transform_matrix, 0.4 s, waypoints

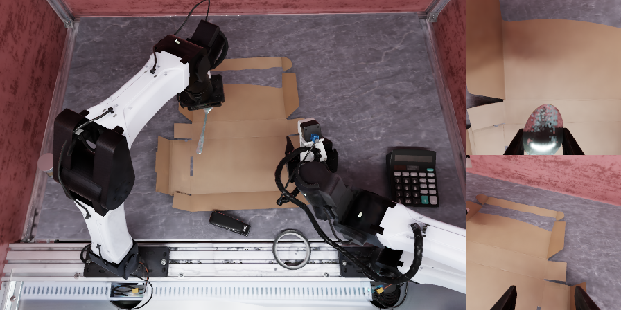R 264 -105 153, 91 15 -40, 21 -97 12, 52. L 385 112 97, 14 -9 -99, 9 -99 10, 35. Camera 19 38 786, 31 1 -95, 0 -100 -2
right matrix: 0.372 0.207 0.905 0.264 0.188 -0.971 0.145 -0.105 0.909 0.116 -0.400 0.153; gripper: 0.052
left matrix: 0.986 0.091 0.143 0.385 0.104 -0.991 -0.087 0.112 0.133 0.100 -0.986 0.097; gripper: 0.035

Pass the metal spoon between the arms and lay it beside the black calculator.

right matrix: 0.408 0.226 0.885 0.239 0.231 -0.963 0.139 -0.061 0.883 0.148 -0.445 0.164; gripper: 0.050
left matrix: 0.918 0.309 0.247 0.402 0.340 -0.936 -0.091 0.085 0.203 0.168 -0.965 0.132; gripper: 0.000
